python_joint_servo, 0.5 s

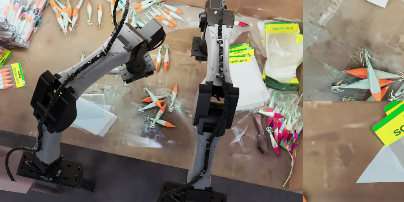R joints 6 130 121 -82 0 2, 434 -181 109, -2 0 -100, 7 -100 0, 21. L joints -33 115 102 -76 3 -66, 321 12 132, -1 -6 -100, 54 -84 5, 44. Camera -75 -114 1168, 30 6 -95, 21 -98 0
right.servo_j([0.111, 2.267, 2.114, -1.434, -0.001, 0.038])
right.gripper.move(0.021)
left.servo_j([-0.572, 2.000, 1.787, -1.333, 0.061, -1.145])
left.gripper.move(0.044)

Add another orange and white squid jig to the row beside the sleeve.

right.servo_j([0.021, 2.198, 2.097, -1.476, 0.003, -0.117])
right.gripper.move(0.020)
left.servo_j([-0.672, 2.114, 1.956, -1.429, 0.087, -1.470])
left.gripper.move(0.045)
